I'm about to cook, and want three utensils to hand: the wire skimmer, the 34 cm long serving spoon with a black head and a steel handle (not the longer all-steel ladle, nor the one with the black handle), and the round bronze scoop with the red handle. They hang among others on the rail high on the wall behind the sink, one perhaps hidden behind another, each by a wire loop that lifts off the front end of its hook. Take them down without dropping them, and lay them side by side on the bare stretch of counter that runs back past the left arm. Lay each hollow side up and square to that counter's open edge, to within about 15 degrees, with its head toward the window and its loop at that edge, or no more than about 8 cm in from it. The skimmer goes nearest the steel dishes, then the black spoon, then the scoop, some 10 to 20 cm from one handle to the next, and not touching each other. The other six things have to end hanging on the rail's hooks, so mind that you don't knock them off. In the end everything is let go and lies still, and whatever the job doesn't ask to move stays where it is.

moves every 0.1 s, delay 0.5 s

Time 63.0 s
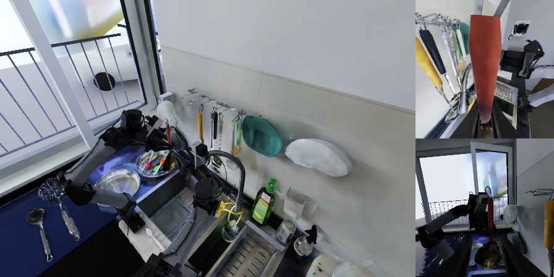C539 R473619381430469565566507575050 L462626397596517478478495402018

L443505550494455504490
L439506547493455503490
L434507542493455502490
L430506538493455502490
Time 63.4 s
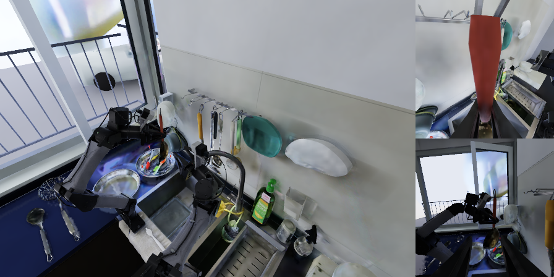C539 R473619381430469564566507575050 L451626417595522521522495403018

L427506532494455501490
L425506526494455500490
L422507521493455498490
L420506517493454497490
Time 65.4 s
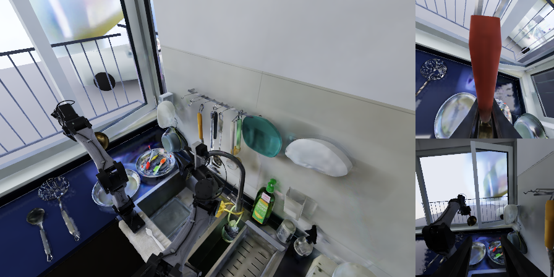C539 R473619381430470564566507575050 L336638438447556564548457576018

L440535456515461478490
L443538453516462478490
L447541449517462478490
L450542448518462479490
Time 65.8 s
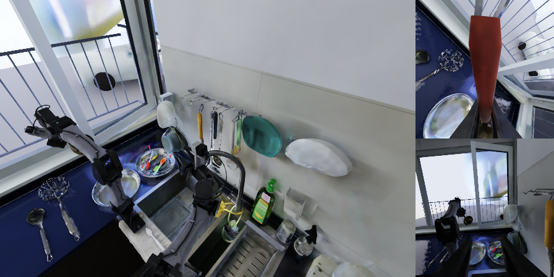C539 R473619381430470564566507575050 L313646427439565546503445583018

L456545445519462480490
L461546442519462480490
L466548439519462481490
L469549436520461482490
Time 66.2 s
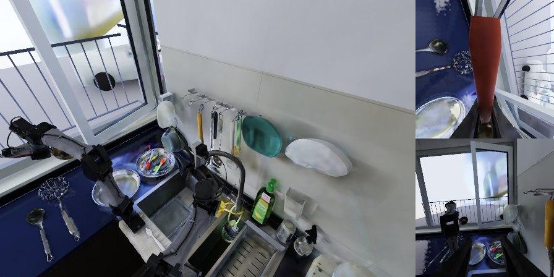C539 R473619381430470564566507575050 L293656412438573530459438568018

L476552434520461482490
L480554432520461482490
L487555431521461482490
L493557431521461483490
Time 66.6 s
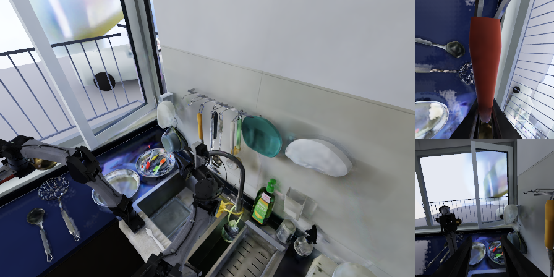C539 R473619381430470564566507575050 L278669391443580518427440534018

L500561436520463482490
L504563440520465482490
L507566450518469482490
L511569457518472481490
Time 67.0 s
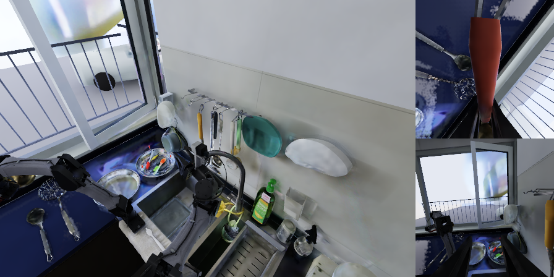C539 R473619381430470564566507575050 L269683367449585511414449491018

L516571469516478480490
L517572477516482480490
L521572487514487479490
L522571494514490479490
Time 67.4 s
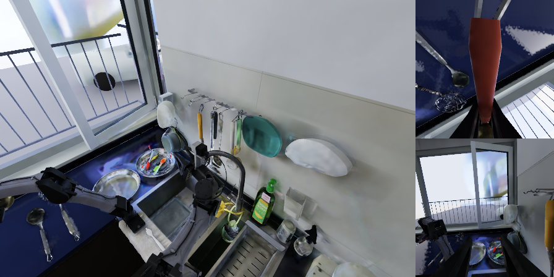C539 R473619381430470564566507575050 L266699343456590507420464452018

L522563500512493482490
L521555504510495485490
L519543507508496488490
L517540508507497490490
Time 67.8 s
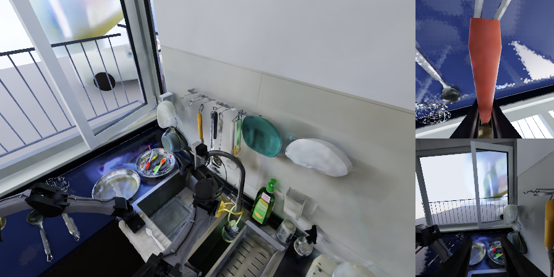C539 R473619381430470564566507575050 L268718330466594509430481432018

L516536508506498491490
L515531507506498491490
L515525507506498492490
L515523507506498492490
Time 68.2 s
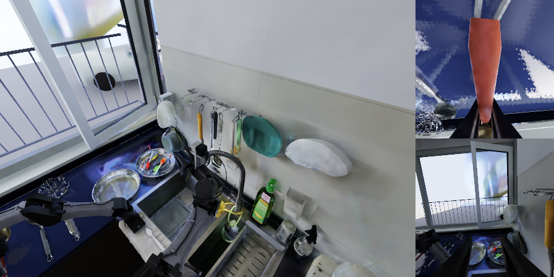C539 R473619381430470564566507575050 L270733327475596513432493427018

L515523507506498492490
L516523508506498491490
L515521507505498492490
L513517506504499493490
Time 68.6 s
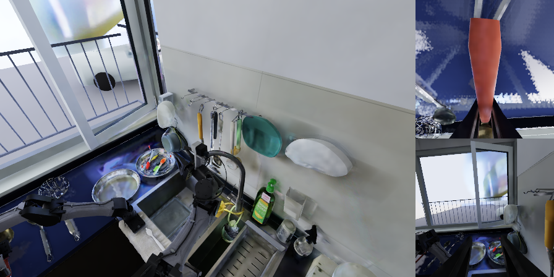C539 R473619381430470564566507575050 L270737327477596514433494426018

L510508504503499495490
L505501502
L503497501
L502497501
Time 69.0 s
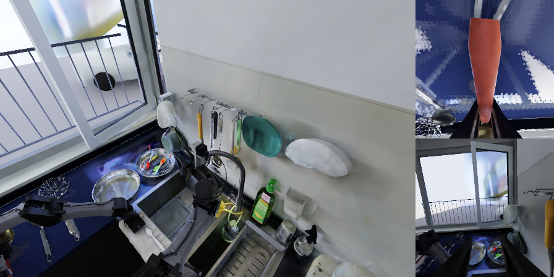C539 R473619381430470564566507575050 L271739328478596515433496426018

L500497500
L499497500
L498497500
L498497499
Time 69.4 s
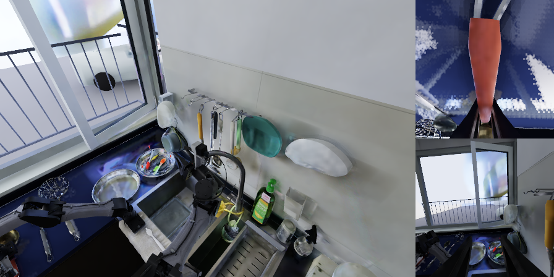C539 R473619381430470564566507575050 L274743329482597518434502425018

L498497499
L498497499
L498497499
L498497499
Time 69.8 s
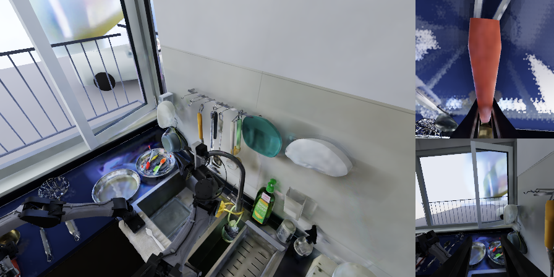C539 R473619381430470564566507575050 L274743329484597518434503425018

L498497499
L498497499
L499498500
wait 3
L501501501500501500533
L501501501500501500533
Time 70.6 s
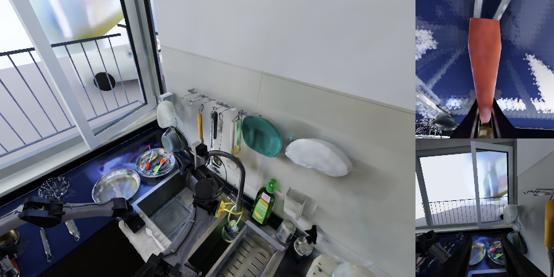C539 R473619381430470564566507575050 L274743329483597518434502425018

L501501500500501500526
hold
hold
hold
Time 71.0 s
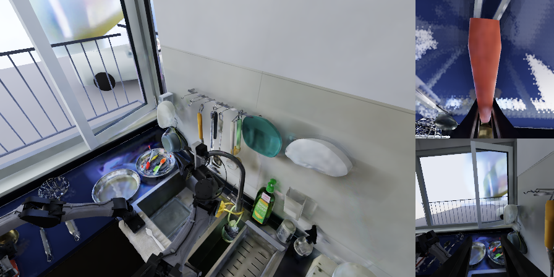C539 R473619381430470564566507575050 L274742329482597518434502425021

hold
hold
hold
hold
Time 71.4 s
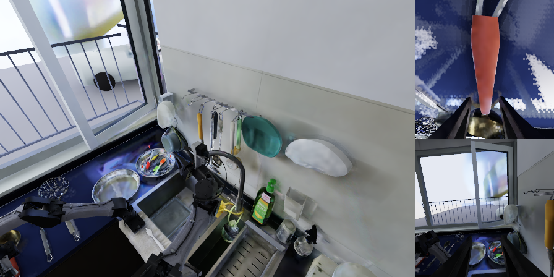C539 R473619381430470564566507575050 L274742329482597518434502425050

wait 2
L500490498
L500480498
L503463499498500500500
L506448500496501500500
L519436505490504499500
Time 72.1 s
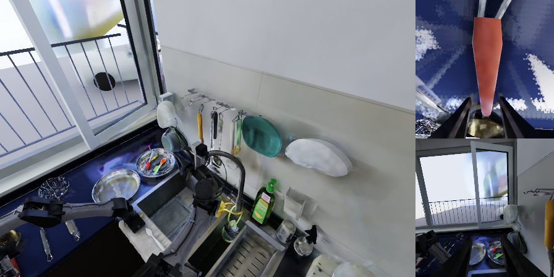C539 R473619381430470564566507575050 L274743329483597519434503425050

L529424510485507498500
L539417512480508498500
L541420515478510499500
L542440514480509497500
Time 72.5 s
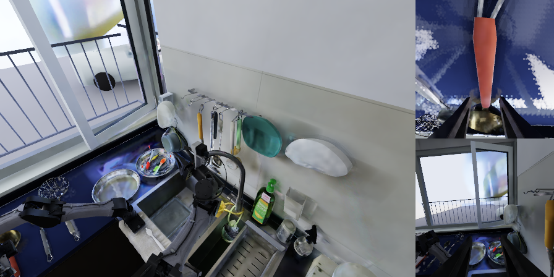C539 R473619381430470564566507575050 L274738329482597518433502425050

L539456509482507496500
L530473503486505495500
L524481501488504495500
L514488500492503497500
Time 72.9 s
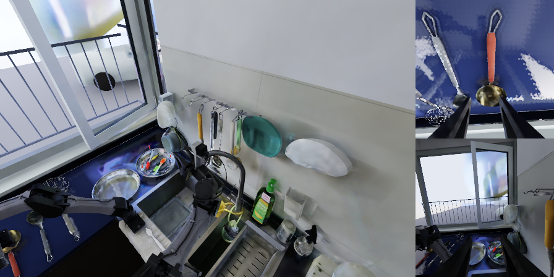C539 R473619381430470564566507575050 L281717331482598507430493429050

L509492500494502497500
L505494499495501498500
L504494500496501499500
L504494500496501499500
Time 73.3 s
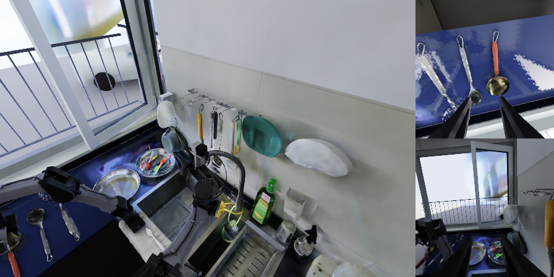C539 R473619381430470564566507575050 L292702336483598494425484436050

L503494501497501499500
L503494501
L502494500
L501495499
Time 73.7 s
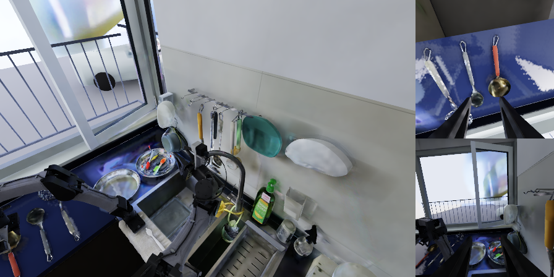C539 R473619381430470564566507575050 L294701335485599492424483438050

L500497499
L499498500
L498498500
L498498500
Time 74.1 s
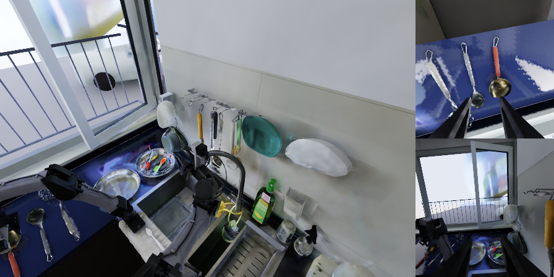C539 R473619381430470564566507575050 L295701336486599490423483439050

L498498500
L498498500
L498498500
L498498500
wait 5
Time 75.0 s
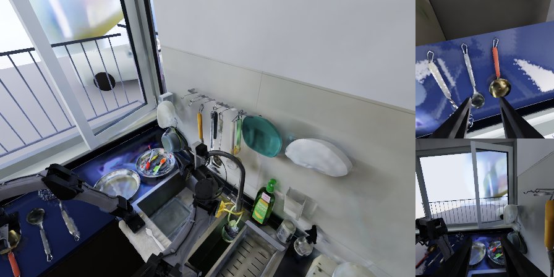C539 R473619381430470564566507575050 L295700336486598489423482439050

hold
hold
hold
hold
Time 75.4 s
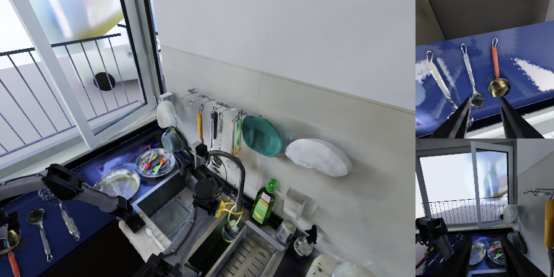C539 R473619381430470564566507575050 L295700335486598489423482439050

hold
hold
hold
hold
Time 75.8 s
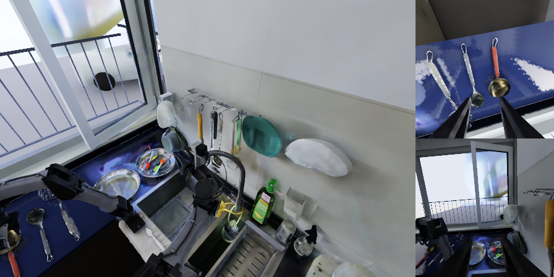C539 R473619381430470564566507575050 L295699336486598489423482439050

hold
hold
hold
hold
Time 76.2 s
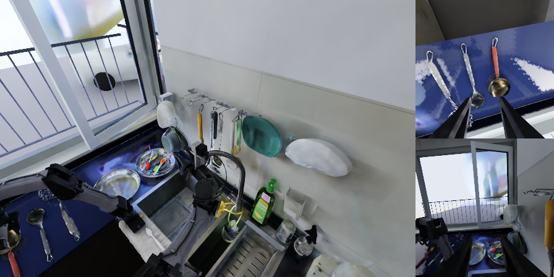C539 R473619381430470564566507575050 L295699336486598489423482439050

done
